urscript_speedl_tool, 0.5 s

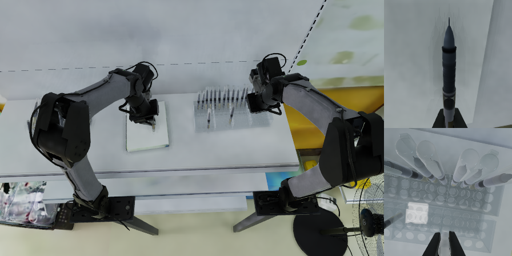R 218 730 467, -8 94 34, 98 0 21, 11. L -164 768 426, 21 98 -4, 97 -20 13, 9. Camera 831, -2 89 46, 100 2 0

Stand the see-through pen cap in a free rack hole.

speedl(in_tool([-0.009, -0.001, 0.005, 0.00, 0.00, 0.00]), a=5) # right
rq_move(255) # right
speedl(in_tool([0.002, -0.003, 0.029, -0.01, 0.03, 0.01]), a=5) # left
rq_move(255) # left
